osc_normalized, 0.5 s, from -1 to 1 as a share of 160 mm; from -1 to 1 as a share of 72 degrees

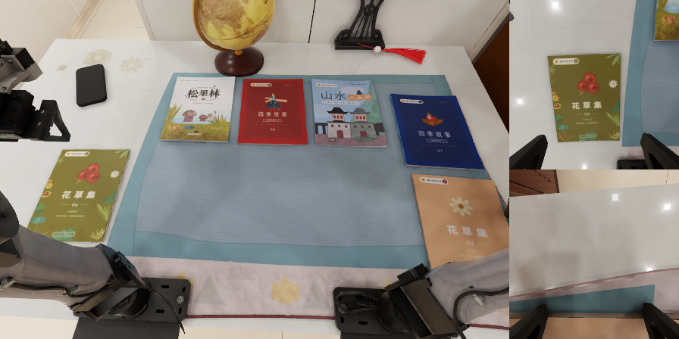R 140 -499 11, 1 -7 -100, -100 7 -1, 92. L 233 397 176, 24 -1 -97, 0 -100 1, 92. Camera -45 -5 545, 51 5 -86, 5 -100 -2

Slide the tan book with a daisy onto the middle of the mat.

[-0.005, 0.182, 0.000, 0.008, 0.005, -0.022, -1.00, 0.000, 0.000, 0.000, 0.000, 0.000, 0.000, -1.00]
